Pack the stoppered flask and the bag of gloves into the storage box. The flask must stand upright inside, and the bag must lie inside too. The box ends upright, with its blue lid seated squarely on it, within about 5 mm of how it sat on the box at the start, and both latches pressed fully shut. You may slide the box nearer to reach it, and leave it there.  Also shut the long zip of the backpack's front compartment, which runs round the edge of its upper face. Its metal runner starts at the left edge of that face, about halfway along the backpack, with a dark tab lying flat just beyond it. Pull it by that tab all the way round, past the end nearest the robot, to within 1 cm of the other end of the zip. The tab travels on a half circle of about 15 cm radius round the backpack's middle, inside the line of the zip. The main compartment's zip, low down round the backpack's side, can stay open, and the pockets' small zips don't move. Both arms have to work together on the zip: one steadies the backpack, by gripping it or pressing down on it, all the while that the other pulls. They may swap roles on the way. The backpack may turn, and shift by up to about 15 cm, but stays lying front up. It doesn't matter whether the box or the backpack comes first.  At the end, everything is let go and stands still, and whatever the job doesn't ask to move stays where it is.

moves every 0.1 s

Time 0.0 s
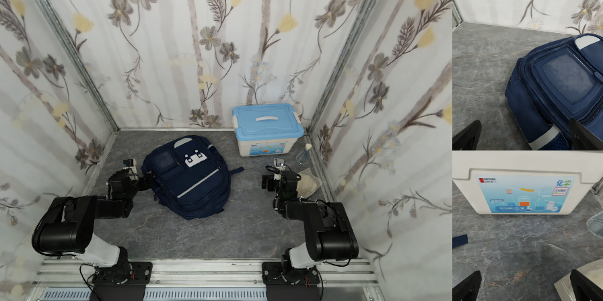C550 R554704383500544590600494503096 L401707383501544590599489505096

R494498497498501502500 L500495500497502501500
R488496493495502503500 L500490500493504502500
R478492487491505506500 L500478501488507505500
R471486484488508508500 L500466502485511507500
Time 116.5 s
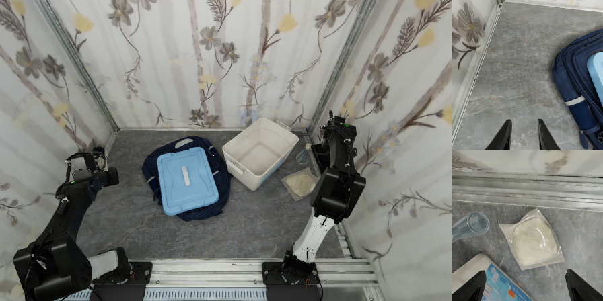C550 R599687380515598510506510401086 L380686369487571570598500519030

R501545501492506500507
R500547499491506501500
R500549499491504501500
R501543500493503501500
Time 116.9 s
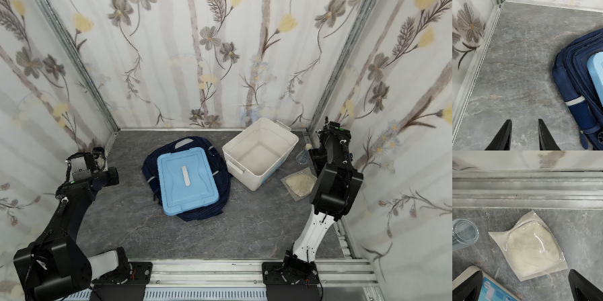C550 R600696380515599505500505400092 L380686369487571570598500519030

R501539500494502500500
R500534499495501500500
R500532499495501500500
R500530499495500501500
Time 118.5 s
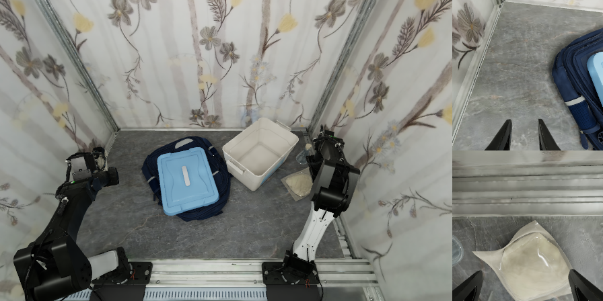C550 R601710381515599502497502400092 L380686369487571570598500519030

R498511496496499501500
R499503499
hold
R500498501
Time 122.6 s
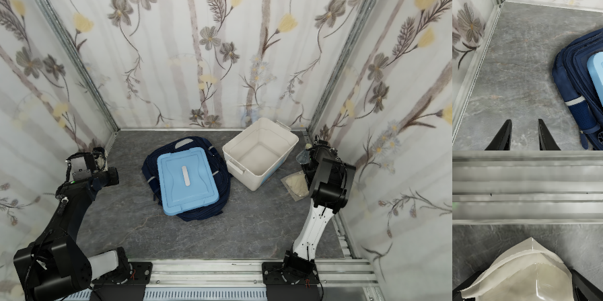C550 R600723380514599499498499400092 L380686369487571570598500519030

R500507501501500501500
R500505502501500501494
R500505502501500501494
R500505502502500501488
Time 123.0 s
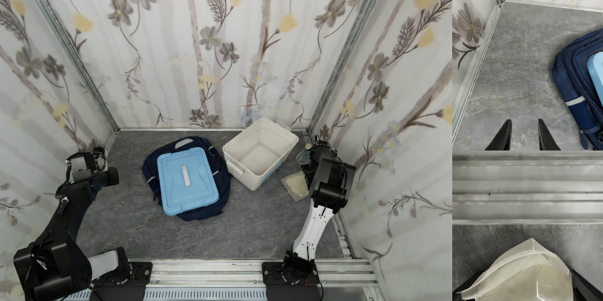C550 R600724379514599498498499400090 L380686369487571570598500519030

R500505502502500501488
R500505502502500501494
R500505501501500501494
R500506501501500501494
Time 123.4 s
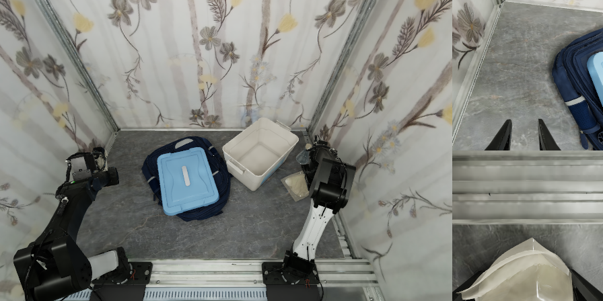C550 R600724379514599499499499400089 L380686369487571570598500519030

R500506501501500501504
R500506501
R500506501
R499506501
R500506501
R500505501
R499505501
R499506501
R500506501
R500506501
R499505501
R499506501
R500503501
R499500501
R499497501
R500494502
R500494502
R500494502
R500494502
R500494502
R500494502
R500494502
R500494502
R500495502
R501495502
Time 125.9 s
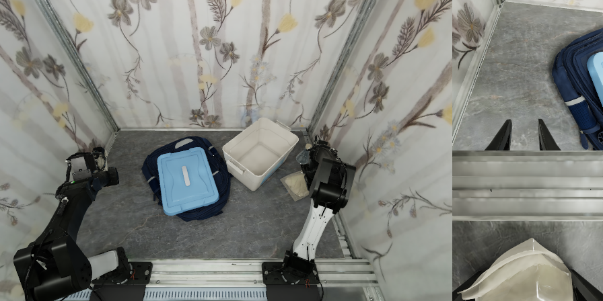C550 R599723380512599500499500400089 L380686369487571570598500519030

R502495501
R502495501
R502497500
R502497499
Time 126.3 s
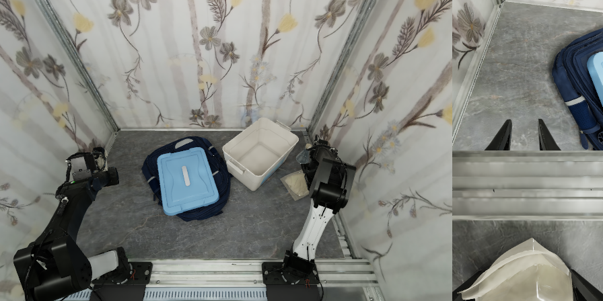C550 R599723380512599500499500400089 L380686369487571570598500519030

R502498499
R501498500
R501498500
R502498500
R502498499
R502499499
R501500500
hold
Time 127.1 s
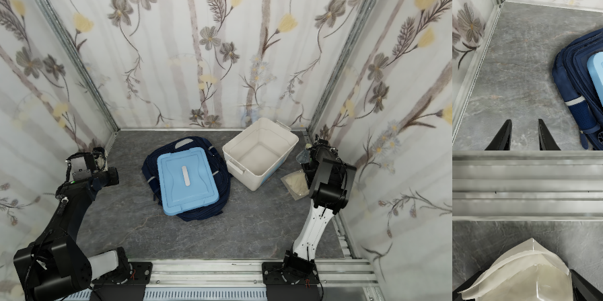C550 R600722380513599500499500400089 L380686369487571569598500519030

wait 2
R500496499
R500490499
R499479498
R500469499
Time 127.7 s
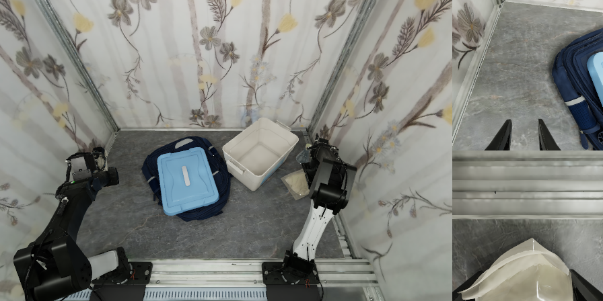C550 R600719380513599500499500400089 L380686369487571569598500519030

R500460498
R499457496501499500500
R497453492501497500500
R496451490501496500500
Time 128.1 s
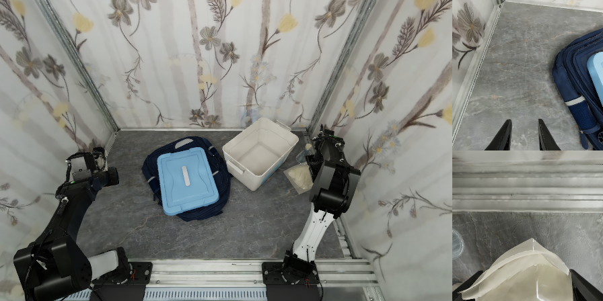C550 R600705381515599504500504400089 L380686369487571569598500519030

R496448491502494501500
R496447492503494501500
R495447491503493501500
R494449490503493502500
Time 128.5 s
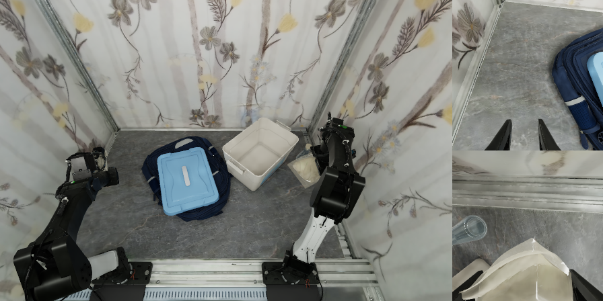C550 R600687380517598510504510401089 L380686369487571569598500519030

R492449491503492503500
R491450492503492503500
R485451495503491503500
R478454496503491503500
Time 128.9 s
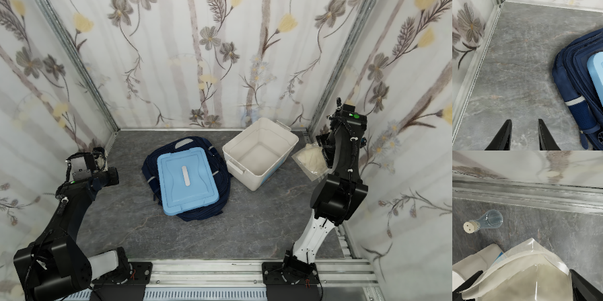C550 R599667379519597519510517402089 L380686369487571569598500519030

R468466501503490503500
R459480506502490504500
R459494509501491505500
R459498513503493504500
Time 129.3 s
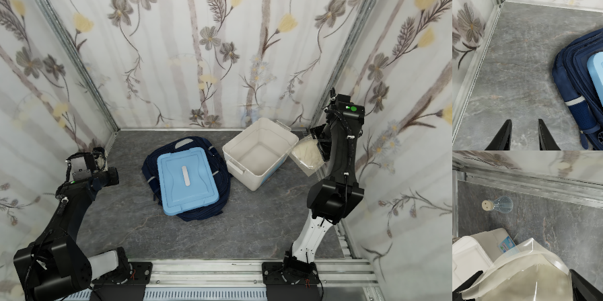C550 R589659380516596523519520404089 L380686369487571569598500519030

R459500516505495503500
R462500516505496502500
R460501518506496502500
R462503521507497501500
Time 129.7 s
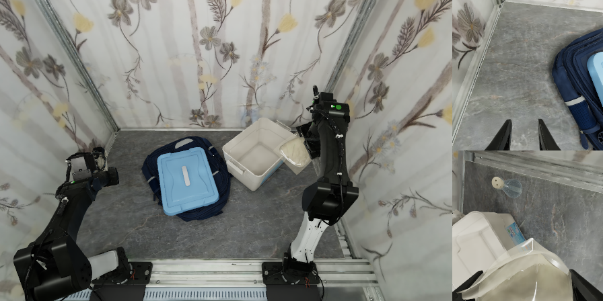C550 R577659383513596526525522406089 L380686369487571569598500519030

R466505520507497501500
R464504521507497500500
R464503523508498500500
R467502522508498500500
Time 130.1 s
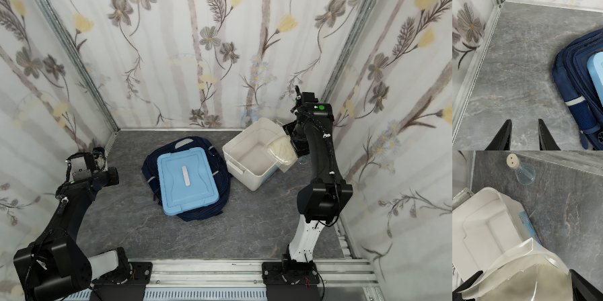C550 R566660386512595530530526408089 L380686369487571569598500519030

R464503522508498500500
R463503522508498500500
R466503521507498500500
R464505523507497500500
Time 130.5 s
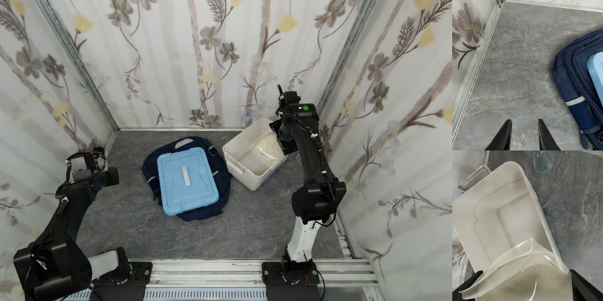C550 R554660391511592536534531411089 L380686369487571569598500519030

R466507523506498500500
R466509524506498500500
R475511521504499500500
R480511521503500500500
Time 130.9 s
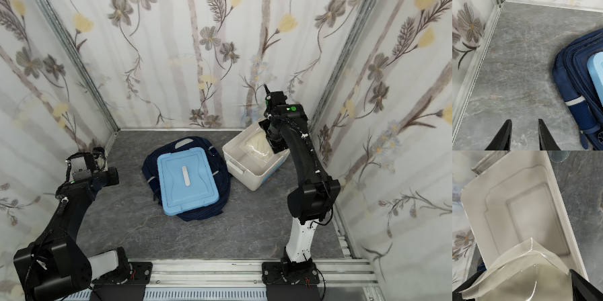C550 R544659394510590542538535414089 L380686369487571569598500519030

R483510521503500500500
R481510520
R480510519503499501500
R483509517
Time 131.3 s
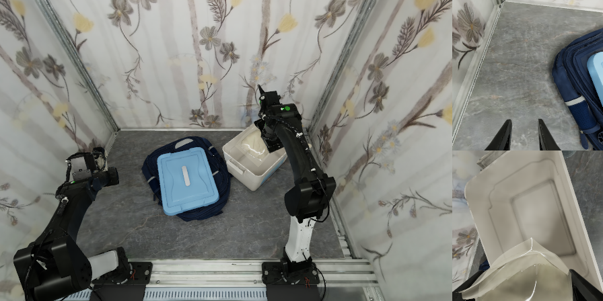C550 R540660396510590543539537415089 L380686369487571569598500519030

R485509517503499500500
R486509517
R485509517
R485510517502499500500
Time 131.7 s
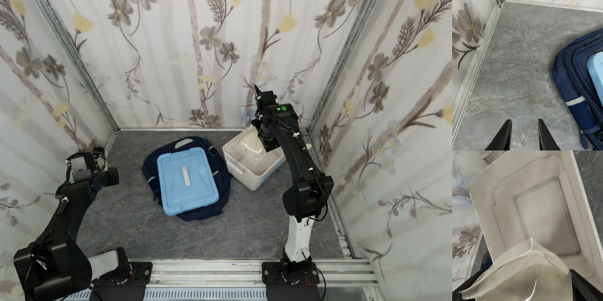C550 R537660397510589545540538416089 L380686369487571569598500519030

R488510515
R491510513
R493509512
R493510512
R493510512
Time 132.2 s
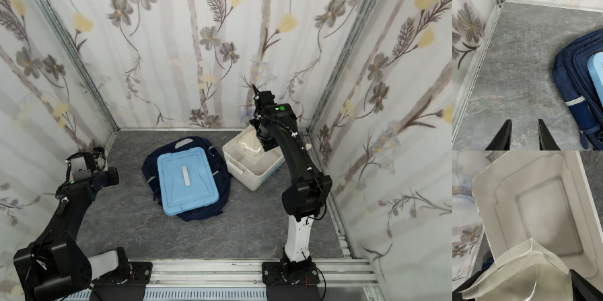C550 R536660398510588546540538417089 L380686369487571569598500519030

R493510512
R493509510
R496505507
R498500504
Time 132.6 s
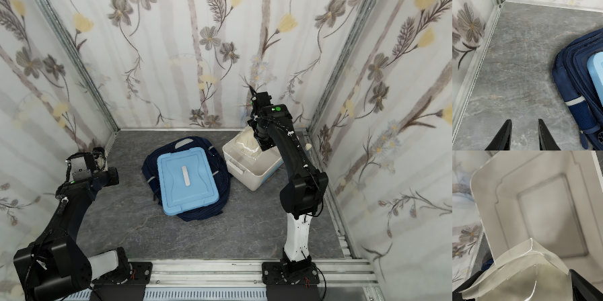C550 R535663401510589546540538417089 L380686369487571569598500519030

R500498501
hold
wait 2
R501510500497500500500
R502520501494500499500
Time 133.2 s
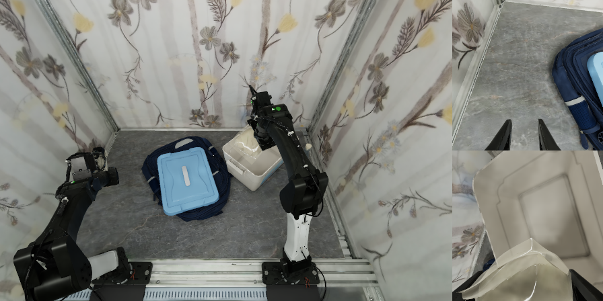C550 R534662401509588546540539417089 L380686369487571569598500519030

R503535503490500498500
R504547504486500497500
R505548503486500498500
R506549501485500498500
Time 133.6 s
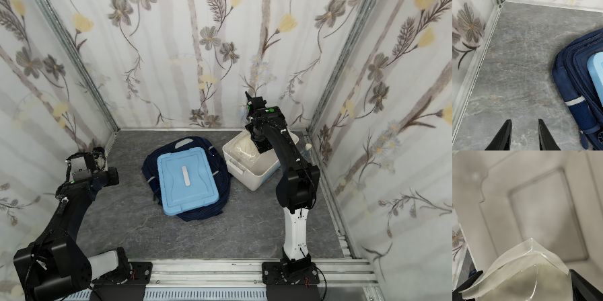C550 R534673403512592538541531414089 L380686369487571569598500519030

R507547498485500498500
R507545497486499498500
R506547497485499498500
R506549496485498499500
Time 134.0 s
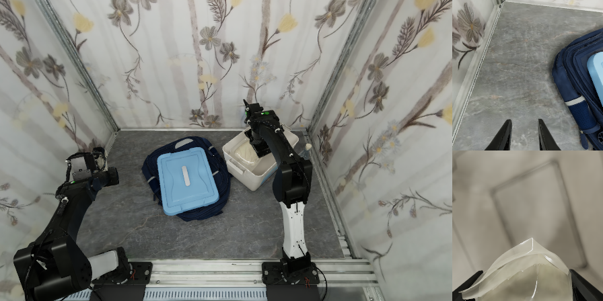C550 R535687405515595527541519411089 L380686369487571569598500519030

R506547496486499499500
R507547496487499500500
R506547496487499500500
R506546495488498500500
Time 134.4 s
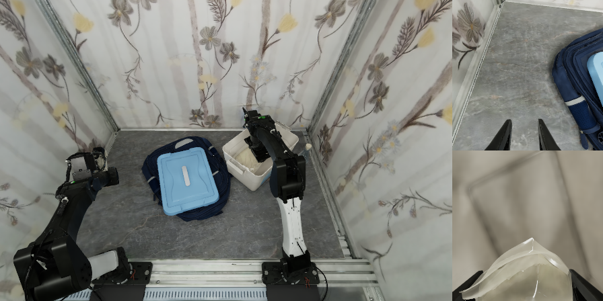C550 R536700406517597517540509409089 L380686369487571569598500519030

R505545495488498500500
R505540494489498500500
R505535494490499501500
R504529494491499501500
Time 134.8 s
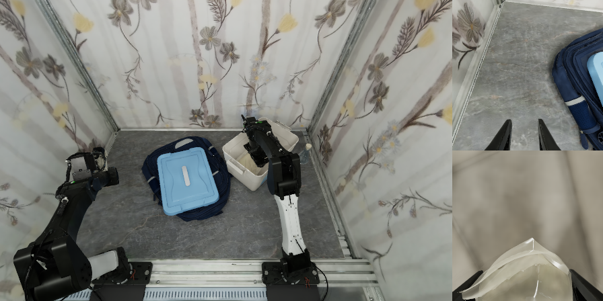C550 R537712406518598510541502409089 L380686369487571569598500519030

R504523494492499501500
R503519494494499502500
R503514495496499502500
R503513495496499502500
